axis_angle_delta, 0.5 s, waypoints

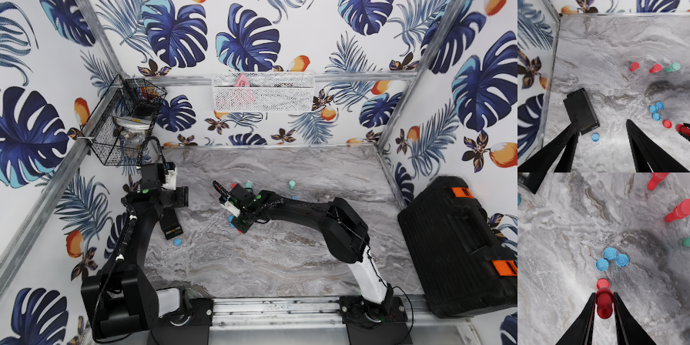R 293 123 69, 25 34 -91, 82 -57 2, 24. L 335 340 186, 58 2 -81, 2 -100 -1, 65. Camera -130 45 881, 63 0 -77, -1 -100 -2

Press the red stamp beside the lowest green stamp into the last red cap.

right position: 0.0 0.6 -1.2; rotation: 0.98 0.17 0.07 1.3; gripper: 0.9
left position: -0.4 -0.5 0.0; rotation: -0.65 0.16 -0.74 1.8; gripper: 6.6
